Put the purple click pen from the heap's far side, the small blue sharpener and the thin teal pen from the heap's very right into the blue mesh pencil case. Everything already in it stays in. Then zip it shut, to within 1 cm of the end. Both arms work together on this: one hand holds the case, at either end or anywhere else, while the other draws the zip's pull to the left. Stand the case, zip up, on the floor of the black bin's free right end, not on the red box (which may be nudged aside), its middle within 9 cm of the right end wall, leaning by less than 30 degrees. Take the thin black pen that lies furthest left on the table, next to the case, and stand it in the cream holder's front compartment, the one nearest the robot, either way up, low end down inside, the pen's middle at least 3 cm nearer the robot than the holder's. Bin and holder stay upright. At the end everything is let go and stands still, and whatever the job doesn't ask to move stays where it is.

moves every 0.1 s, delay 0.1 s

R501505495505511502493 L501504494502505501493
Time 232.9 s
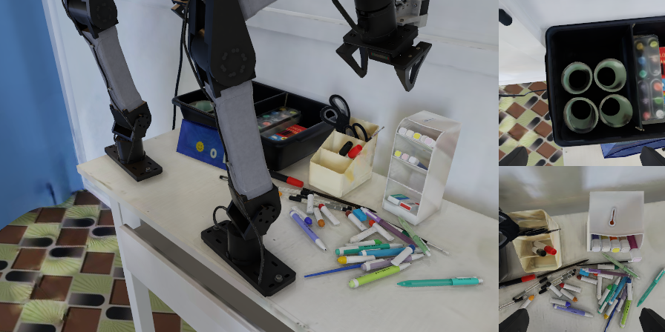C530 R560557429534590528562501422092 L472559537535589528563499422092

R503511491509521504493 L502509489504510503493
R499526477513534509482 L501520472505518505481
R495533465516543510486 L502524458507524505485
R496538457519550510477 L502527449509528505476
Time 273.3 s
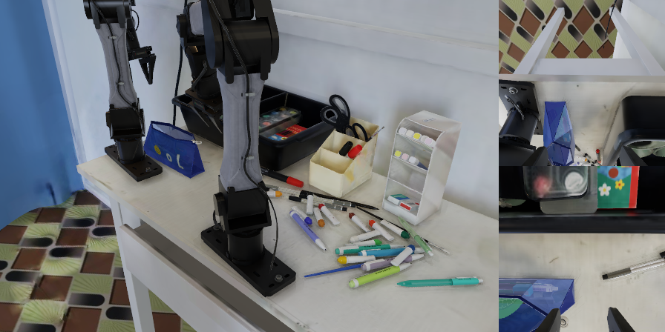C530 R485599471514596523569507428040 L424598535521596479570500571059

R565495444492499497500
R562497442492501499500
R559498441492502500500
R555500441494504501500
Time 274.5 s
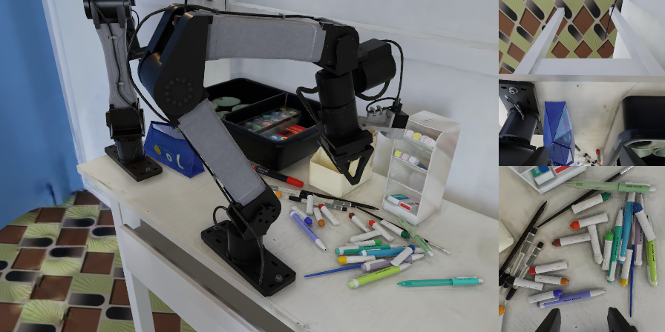C530 R546597410525597501517496402040 L424598535521596479570500571059

R566516451500501497500
R568517454500499497500
R571516455500498496500
R567521462502498498500
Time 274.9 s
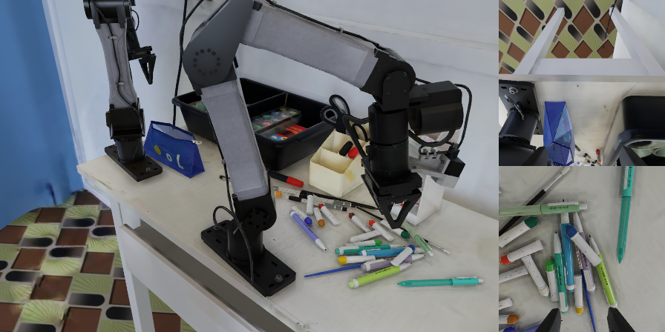C530 R561606391517598495505494400040 L424598535521596479570500571059

R559527467503499502500
R547529478504498504491
R538527486505498504491
R526515495504497501495
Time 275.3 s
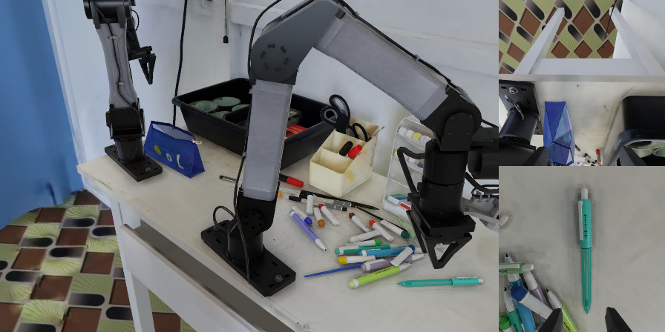C530 R575617380508599494501494400034 L424598535521596479570500571059

R519505499504497498500
R514498501504497496500
R513497502504497496500
R512497502504498497500
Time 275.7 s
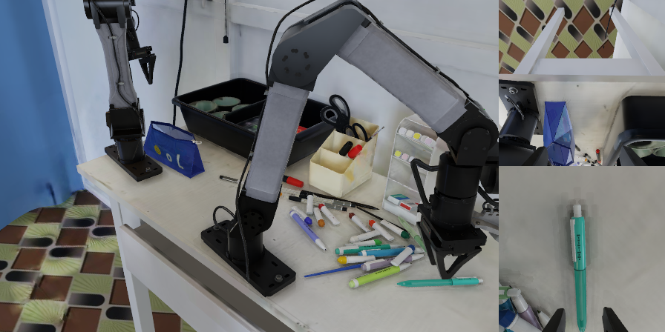C530 R578620378506600494502494400032 L424598535521596479570500571059

R512497502504498497500
R510498502503498498500
R504501502502498499500
R501502502
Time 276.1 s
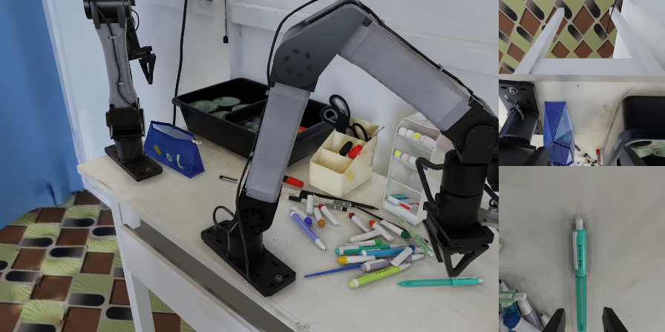C530 R580619379509600497503497400032 L424598535521596479570500571059

hold
hold
hold
hold
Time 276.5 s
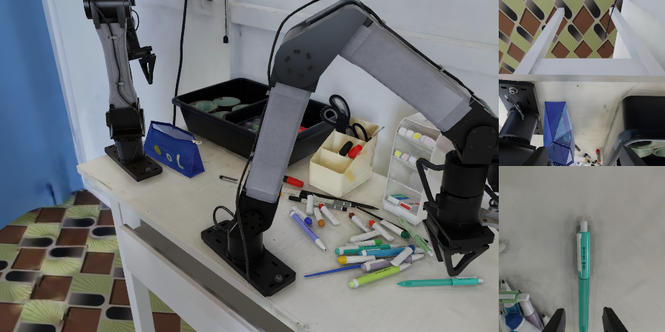C530 R581619379509600498504498400032 L424598535521596479570500571059

hold
hold
R499501499
R499501499
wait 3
R502510499501501503500
R505518499501501506500
R506523499501501507500
R508519499501501506500
R507513499501501503500
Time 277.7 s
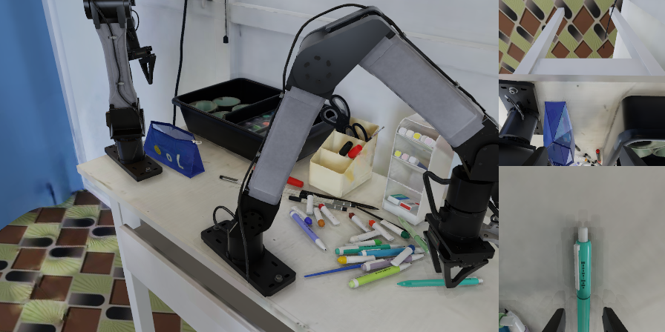C530 R581627379502600499504499400032 L424598536521596479570500571059

R507509499500501502500
R504504500
R503504500
R501504500
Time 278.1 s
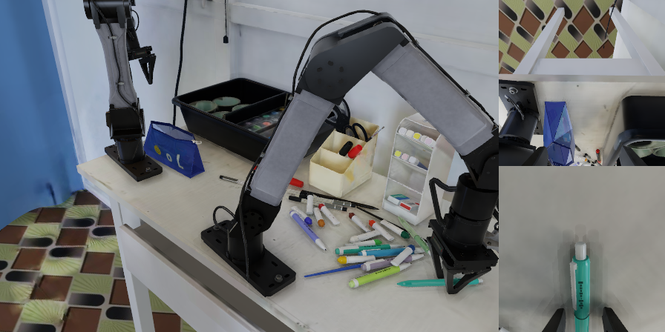C530 R582629378500600500504500400032 L424598536521596479570500571059

R501504500
R501504500500501502474
R501504500500501502474
R500504502501501501487
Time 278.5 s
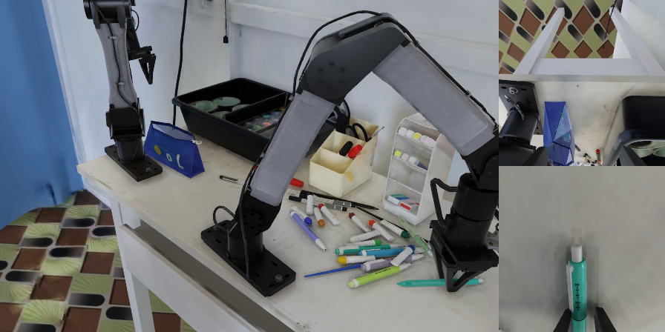C530 R583629378500600499504499400015 L424598536521596479570500571059

R498504503501501501495
R498504503
R498504503
R496492502501501498490
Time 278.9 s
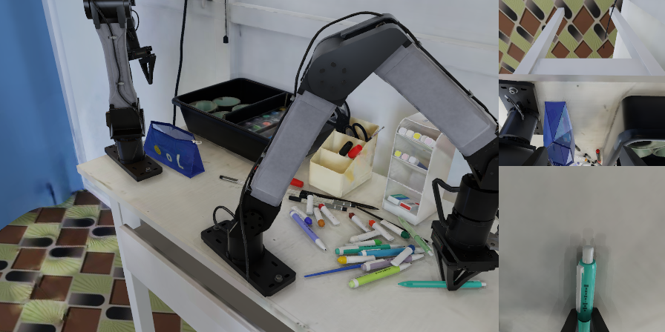C530 R583629378500600499503499400011 L424598536521596479570500571059

R494481501500502495490
R486463504500503490490
R479445508499504486490
R464435523499503486490
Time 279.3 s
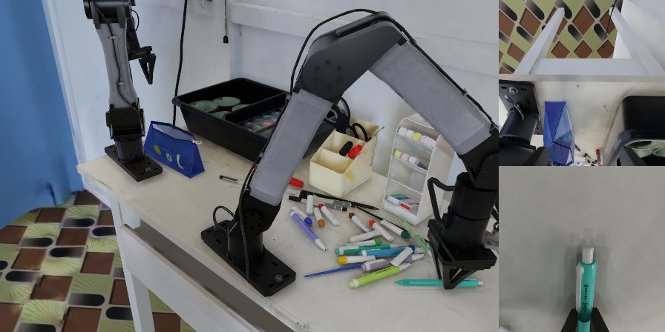C530 R581627378502600499502499400011 L424598536521596479570500571059

R452435536500502487490
R437447548501499493490
R431456553502497497490
R433462553501494498490
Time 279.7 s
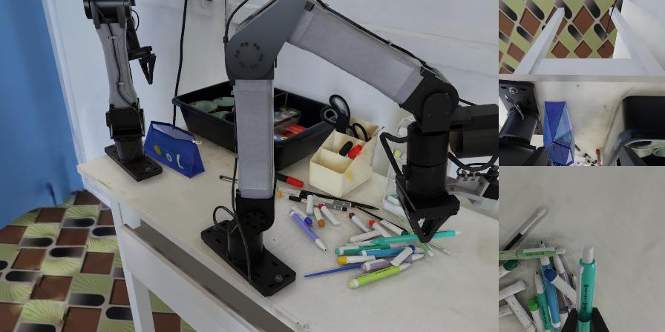C530 R569609389517599499502498400011 L424598536521596479570500571059

R434465551501492497490
R436470553500486498490
R438474553499482498490
R440479554498476499490
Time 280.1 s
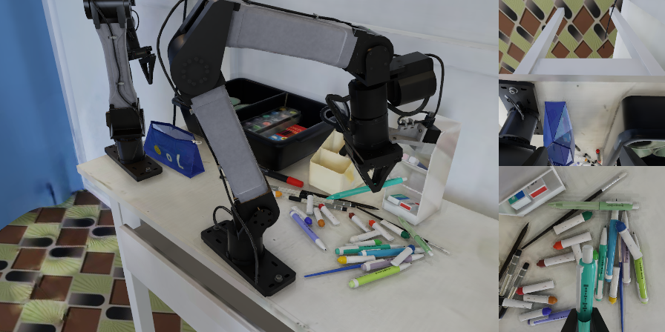C530 R552598410521598506519502402011 L424598536521596479570500571059

R443483554498473499490
R445483553498469498490
R448481553499466497490
R449480553500463496490
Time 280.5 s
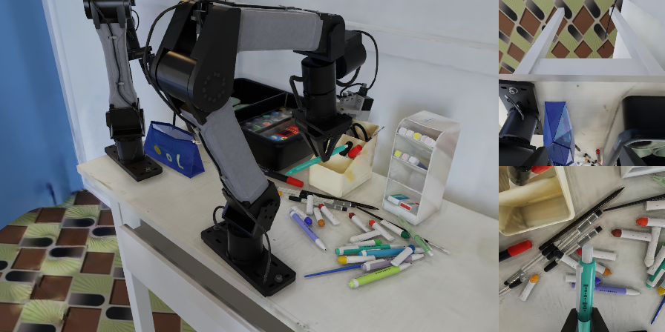C530 R533596432514598512555502416011 L424598536521596479570500571059

R448483552500461496490
R444485549501459496490
R442485548503457496490
R439485546504455496490
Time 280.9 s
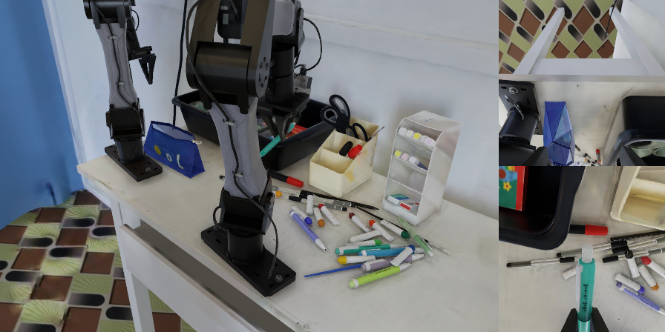C530 R514595451506599514586502450011 L424598536521596479570500571059

R436486545505452497490
R434487545506450498490
R432488544506448499490
R430487544507447500490
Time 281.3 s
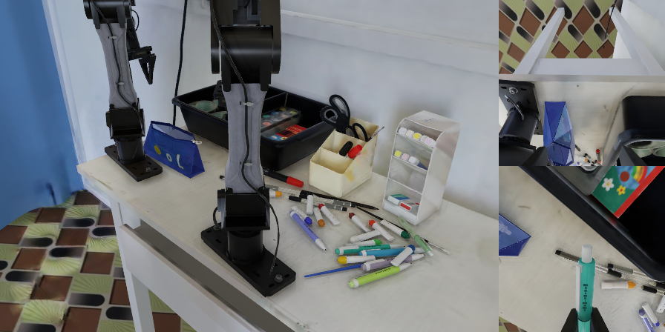C530 R493595465500599512600501496010 L424598536521596479570500571059

R428487544507447501490
R427486548510451503490
R427486552512454505490
R433491547513461506490
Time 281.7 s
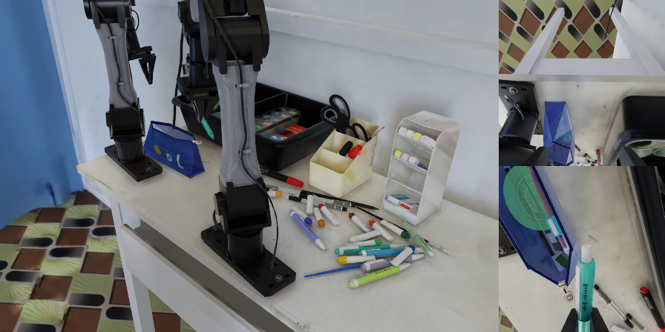C530 R470597481492599511590502544010 L424598536521596479570500571059

R439494542514467507490
R453496530511476506490
R462495524510481505490
R476489516509488504490
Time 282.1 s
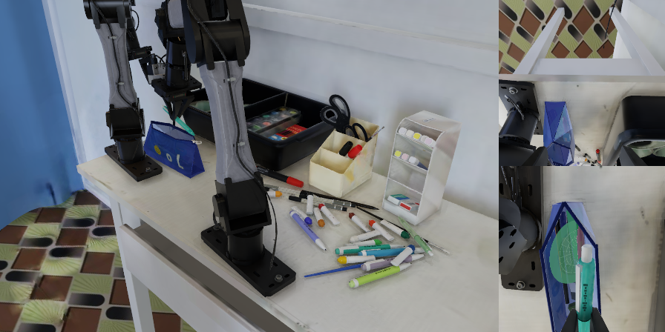C530 R453602493483598513573504568010 L424598536521596479570500571059

R485484510508491504490
R490480506507494503490
R492480505507495503490
R492480505507495503490
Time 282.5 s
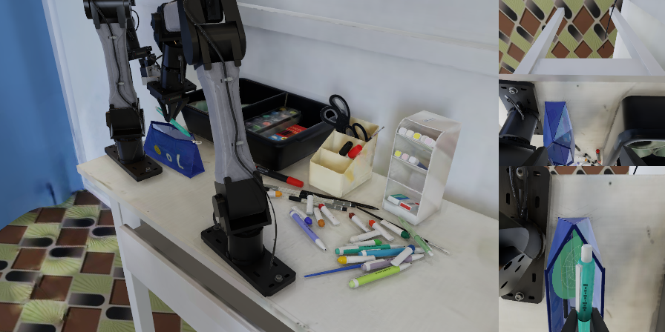C530 R450603495481597514570503572010 L424598536521596479570500571059

R493481504506495503490
R493482504506496502490
R495484502505497502490
R497488500504499501490
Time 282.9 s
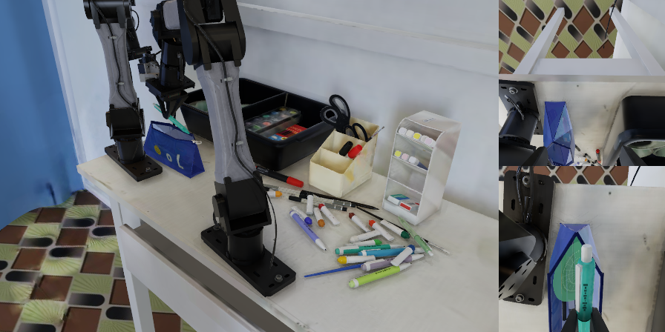C530 R449602496479597516567502574010 L424598536521596479570500571059

R500490499
R501491500
R501493500
R501498499
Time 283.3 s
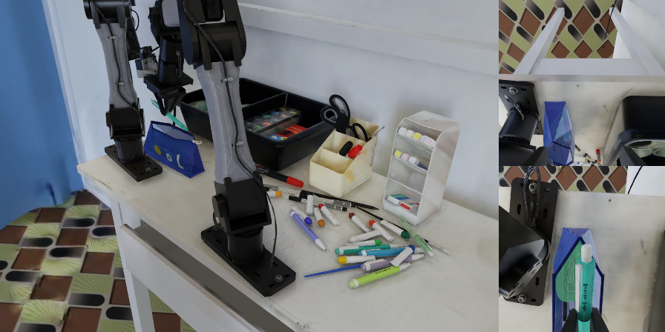C530 R448599496478596518566501575010 L424598536521596479570500571059

R501501499
R501503499
R501503499
R501503499
R502503499
R502503499
R502503499
R502503499
R502503499
R501505498502503501490
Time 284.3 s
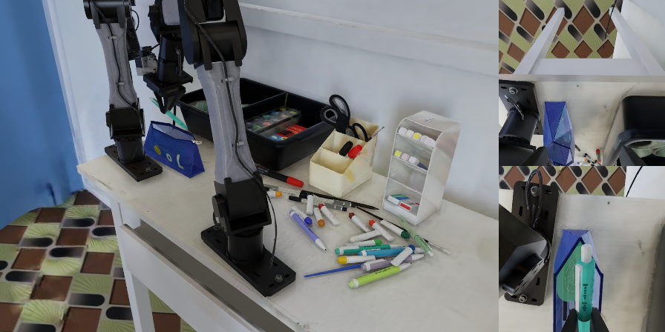C530 R448598496478596519566501575010 L424598536521596479570500571059

R500506497505505502490
R500517497504504502490
R498524501504503502490
R499531504503502501490
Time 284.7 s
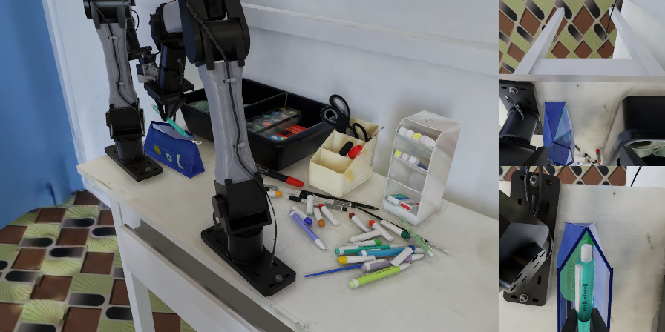C530 R449603493478595520568501574010 L424598536521596479570500571059

R501536502
R504533499500502500490
R506530496499502499490
R504518500
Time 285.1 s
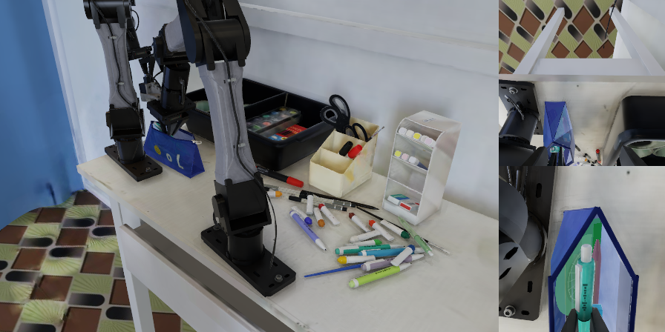C530 R450614490478596519568501573010 L424598536521596479570500571059

R503510502
R502504505500502500514
R502503504500502500510
R504504505501502499508
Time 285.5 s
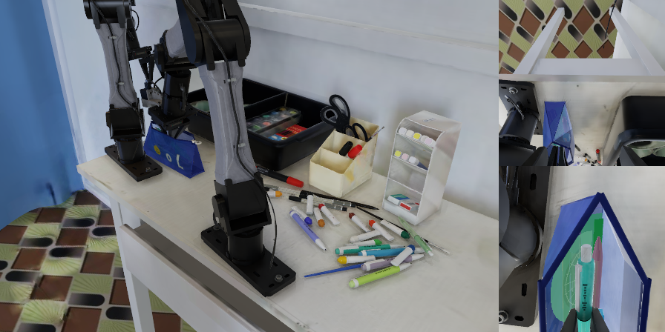C530 R450616490479596519568500573016 L424598536521596479570500571059

R506503508502502497500
R510503511505502495500
R514503514507502492500
R516503516509501491500
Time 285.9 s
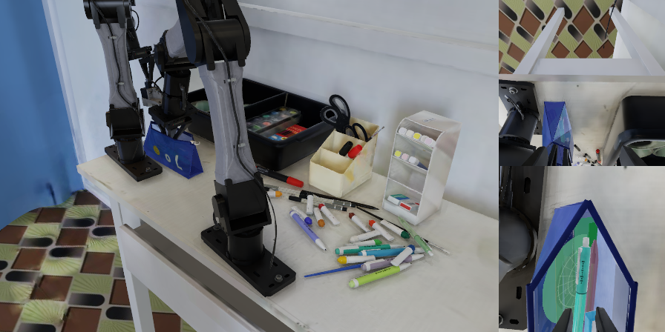C530 R451616492480595522569497573021 L424598536521596479570500571059

R518502517510501490500
R517503515509500490500
R515502512507499491500
R512500509505499493500
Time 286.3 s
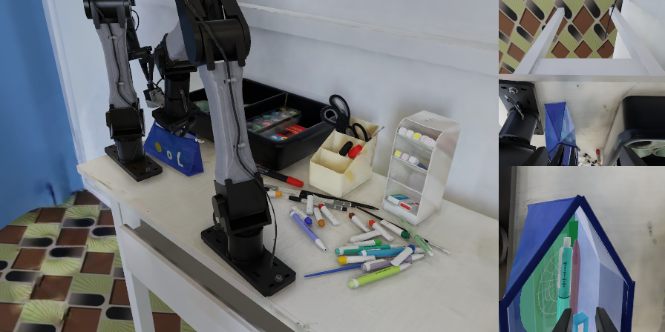C530 R454617495488595529569487571021 L424598536521596479570500571059

R509500507504499495500
R507500505503499497500
R506500504502499497500
R506499504
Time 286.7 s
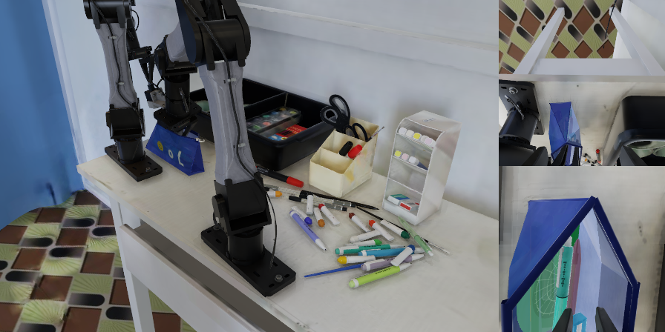C530 R455618496491594532568483571021 L424598536521595479570500571059

R505499504
R504499503
R502499502
R501499502
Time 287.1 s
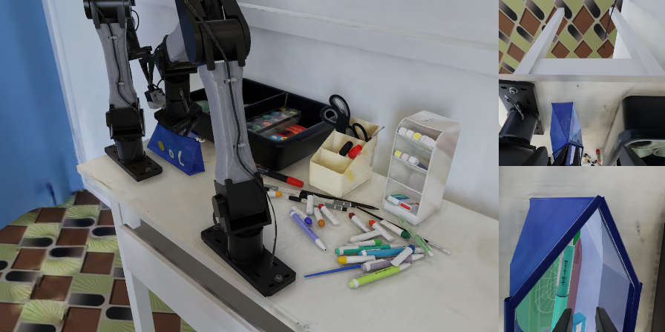C530 R456617496492594533567481572021 L424598536521595479570500571059

hold
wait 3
R497492498502500502500 L501500500501501499500
R495485496503499502500 L503500501501502498500
R485469496508497508500 L505507495499505493500
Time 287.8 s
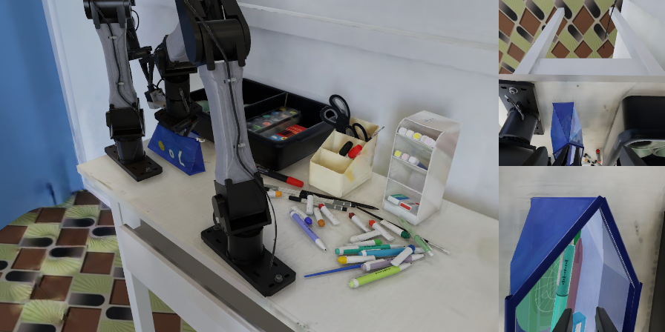C530 R456617496492594533567480572021 L424598536521595479570500571059

R477458497511495513500 L508515489496507489500
R486456478510494522500 L510533475488506483506
R497459460508494529500 L511548465482504480506
R516464448508495533510 L516553460481501481506
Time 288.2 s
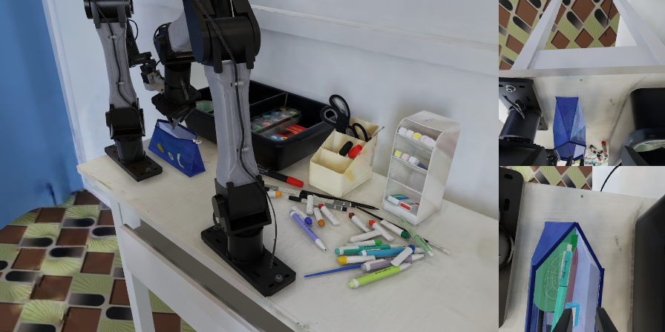C530 R455605493481588544567479571021 L425603530529591470573499568063

R527462452512497536510 L520550461484500483500
R530468460521498535508 L525538467492500488500
R527474464529497532500 L527530471496499492500
R519492465531496525500 L527521475499500495500
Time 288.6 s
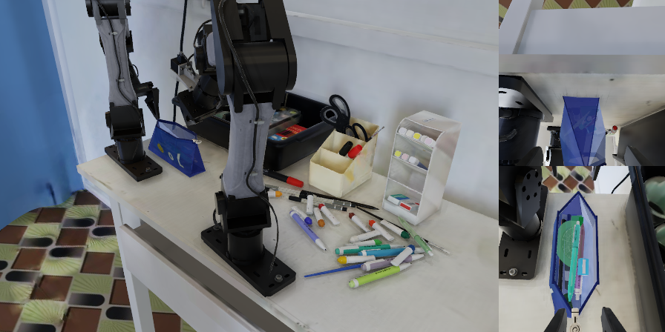C530 R469596476460571558576490565030 L431618515542577452573502568067

R514502467532496520500 L526514477
R509511473526497514500 L522507481502500499500
R501502486518495509500 L515503489
R493490498512494506500 L509501495
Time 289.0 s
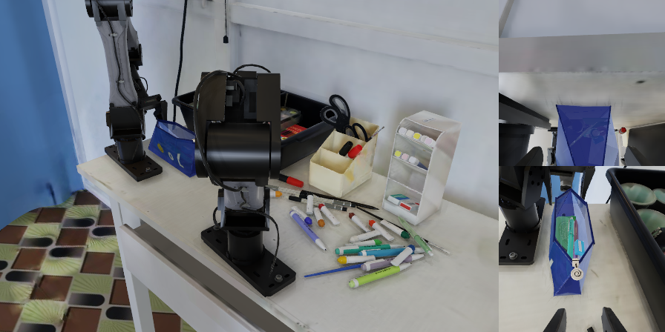C530 R479603464454548575581488557031 L437623507543575450575501566067

R490484504509493504500 L505500498500497499500
R491490502506494504500 L504499498
R492495500503495503500 L504498497
R493497499502495503500 L504498496
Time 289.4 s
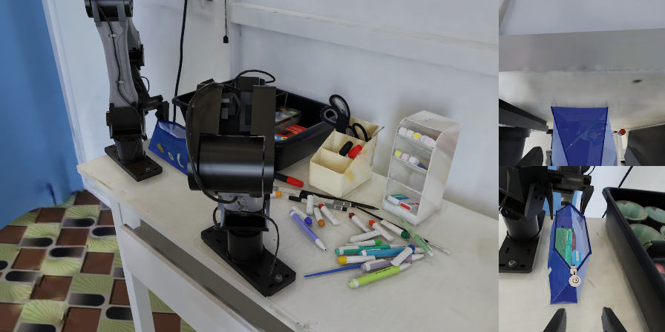C530 R478600464452540578580484557031 L438623507543576451575500566067

R494500498500496503500 L504498496
R496502498499497502500 L503499497
R498503498 L502499499
R500502499
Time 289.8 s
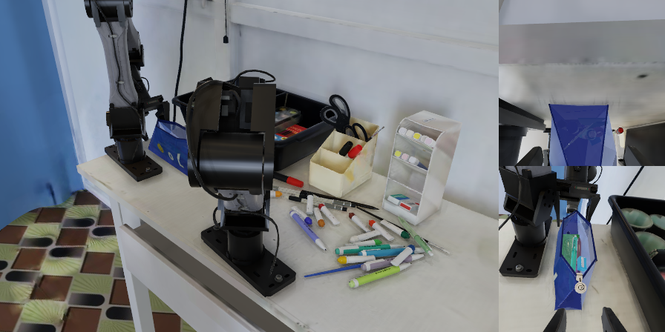C530 R477599464448537577578485561031 L439623506544576452573500568067

hold
hold
hold
R500508505497502501500 L504500498500501500492
R500515511495503502500 L508500496500501500492
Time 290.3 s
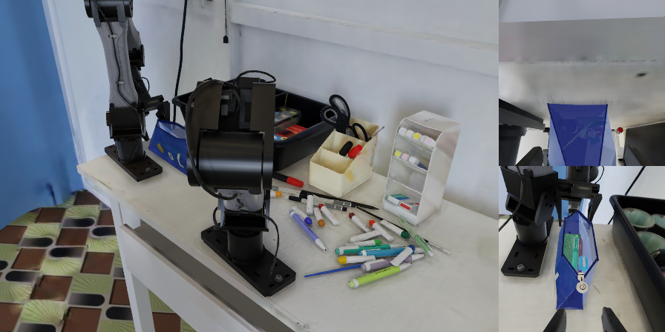C530 R477599464447538576578485561031 L439623506544575452574500568066

R500514510496503502500 L508500496500501500484
R502507508498503502500 L505500499500500500484
R501496505502503501500 L503501501501499500484
R501492505503502500500 L501501502501499500484
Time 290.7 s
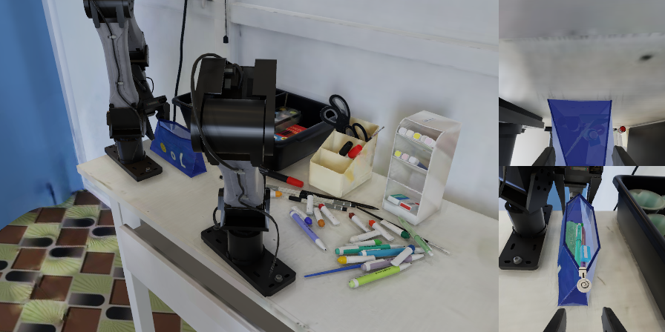C530 R477605466447542574579491561031 L441623505544575450575501566045

R501495503 L501501502501500500484
R501496503 L500501502501500500484
R501496503 L500501502501500500484
R500496502 L500501501501500500484
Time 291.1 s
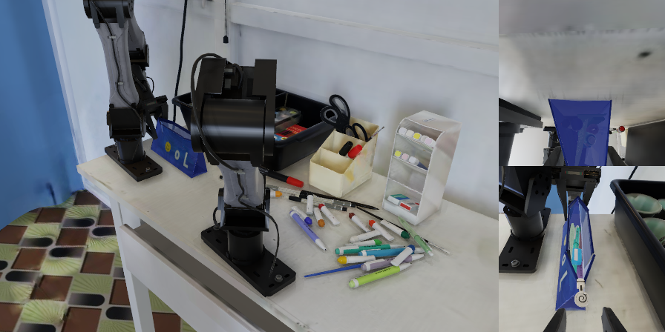C530 R477605466448541575579491560031 L441623505544575451575500567034

R500496502 L500501501501500501492
R500496501 L500501501500500501492
R500497501 L500501501500500500492
R500497501 L499501501
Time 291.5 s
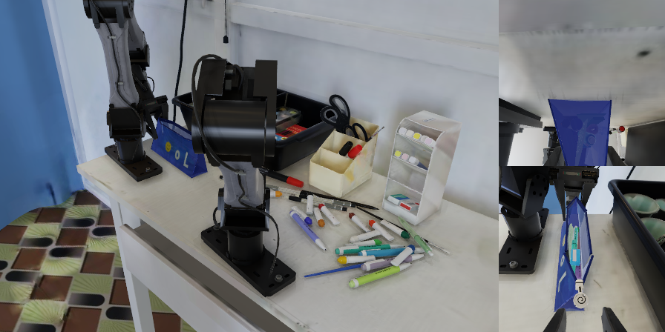C530 R477604466449541576580491559031 L442623505544575451575501567033

R500498501 L499501501
R500498501 L499501501
R500498501 L499501501
R500498501 L499501501
R499498501
R499498501
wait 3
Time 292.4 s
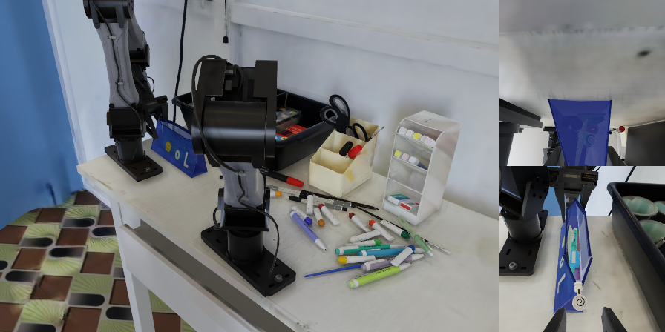C530 R477604467449540576580490559031 L442623505544575451575501567033

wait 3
R496508504494499501500 L500502499500500500504
R492515508489498502500 L501502498
R491516511487497502500 L501502498
R492518510488498502500 L501502498
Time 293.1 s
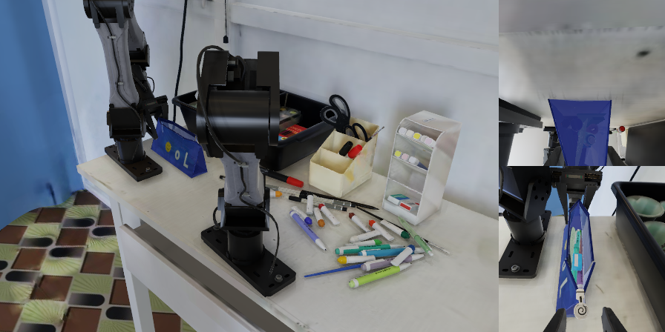C530 R475605469447544572578494562031 L442623505544575451575500566033

R495510505493499501500 L501502498
R497504502497499501500 L501502498
R500503500 L501502498
R501504499 L500502498
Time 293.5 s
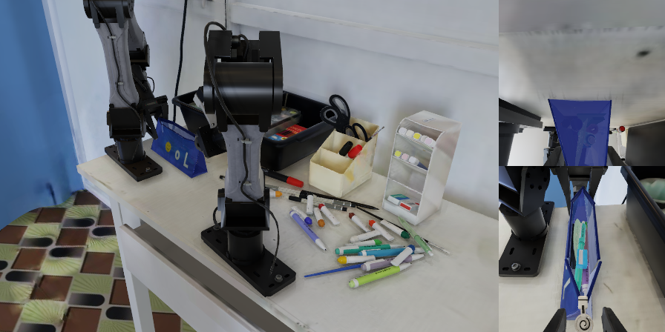C530 R474608471445549568577499563031 L442623505544575451575500567033

R501504499498500500494 L500502498
R501503499498500500494 L500502498
R501503499499500500488 L500502498
R501503499499500500488 L500502499
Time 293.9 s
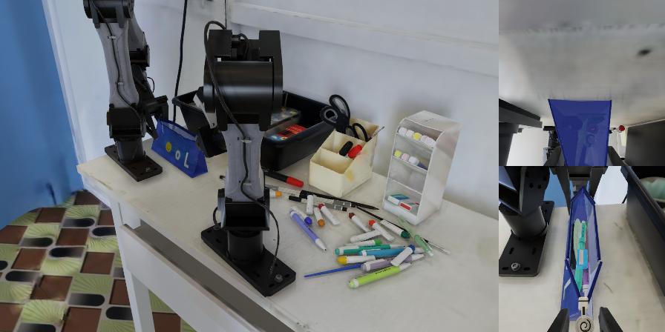C530 R474608471445549568577499563024 L442623505544575451575500567033

R501503499499500500488 L500502499
R500502499499500500490 L500502499
R499501499499500500492 L500502499
R500501499499500500492 L500502499
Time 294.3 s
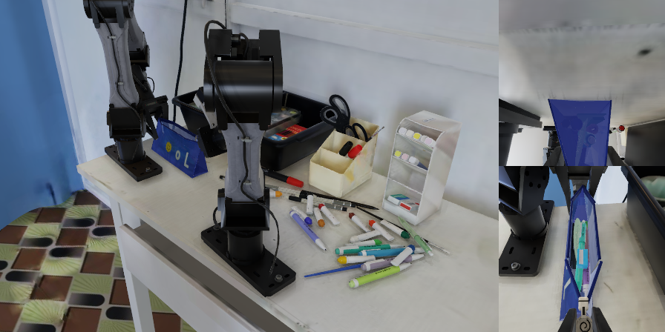C530 R474608471445549567577500563014 L442623505544575451574500567033

R500502499499500500495 L500502499
R500502499499500500495 L500502499
R500501499499500500504 L500502499
L500502499
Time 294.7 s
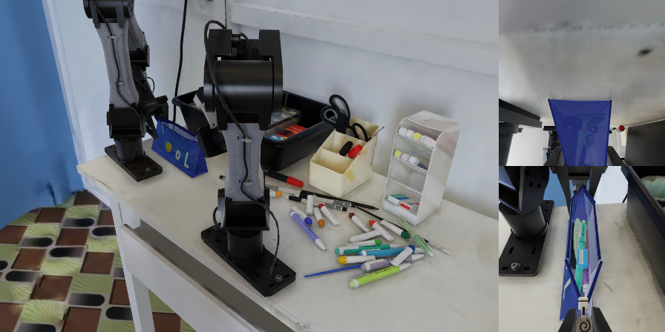C530 R474608471445549567577500563014 L442623505544575451574500567033

L500502499
L500502499
L500502499
R504512491483502490500 L500502499
R508523483466503479500 L500502499
R501510496467502476500 L500502499
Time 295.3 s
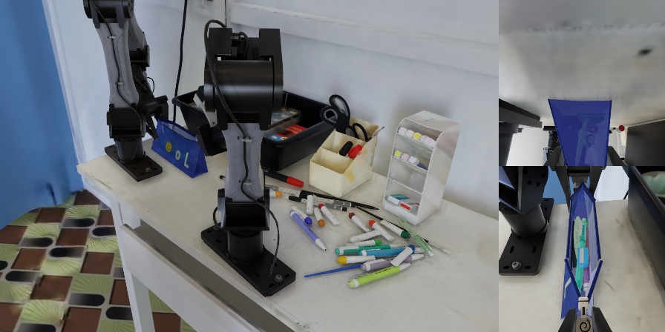C530 R473608471446555564578502563014 L442623505544575451574500567033

R495497509475499477500 L499502499
R493496511485499483500 L499502499
R492496512494499489500 L500502499
R490497514500499494500 L500502499
